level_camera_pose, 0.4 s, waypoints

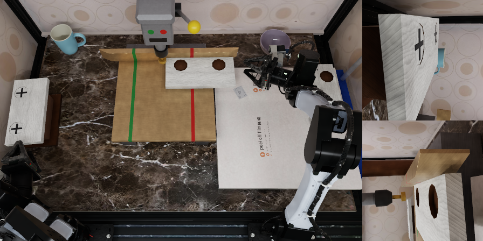R 208 796 524, -86 19 48, 19 98 -4, 55. L -490 820 250, -26 22 94, -3 -97 22, 60. Camera 942, -1 92 39, 100 1 0
R552699381414519548519598496055 L377705312474522594497403522060

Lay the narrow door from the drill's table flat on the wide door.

R548710380412512546511599495054 L378714318475521594493402520060
